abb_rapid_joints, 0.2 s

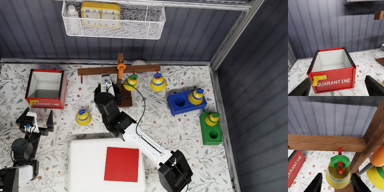R joints 41 116 97 -6 33 13, 497 12 239, 93 8 -37, 10 -99 3, 50. L joints 2 97 22 75 10 6, 415 289 159, 99 -13 0, -13 -99 -7, 92. Camera 2 -2 1205, 42 -13 -90, -6 -99 12
T_ROB_R: MoveAbsJ [41.0,116.2,96.8,-6.0,33.4,12.9], vmax, fine, tool0;
T_ROB_R: g_MoveTo 50.1;
T_ROB_L: MoveAbsJ [1.8,97.1,21.9,74.8,10.1,5.5], vmax, fine, tool0;
T_ROB_L: g_MoveTo 91.9;

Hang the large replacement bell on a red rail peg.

T_ROB_R: MoveAbsJ [43.4,108.5,89.4,-4.6,34.2,13.3], vmax, fine, tool0;
T_ROB_R: g_MoveTo 50.3;
T_ROB_L: g_MoveTo 92.0;
